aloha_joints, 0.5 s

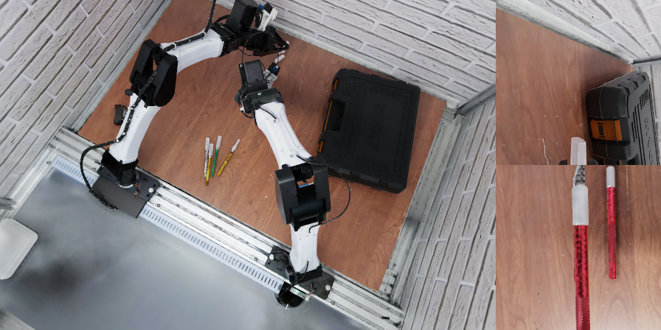R joints 44 123 101 -37 3 48, 396 67 104, 40 33 -85, -1 -93 -36, 7. L joints -13 143 117 -8 37 -47, 609 56 115, 50 -74 -45, -5 -54 84, 11. Camera 11 -130 908, 23 12 -97, 47 -88 0
[-0.235, 2.491, 2.036, -0.138, 0.645, -0.827, 0.12, 0.767, 2.148, 1.769, -0.637, 0.046, 0.832, 0.07]

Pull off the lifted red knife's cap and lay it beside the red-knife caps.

[-0.105, 2.587, 2.284, -0.489, 0.582, -0.237, 0.00, 0.687, 2.388, 2.035, -0.803, 0.166, 0.690, 0.00]
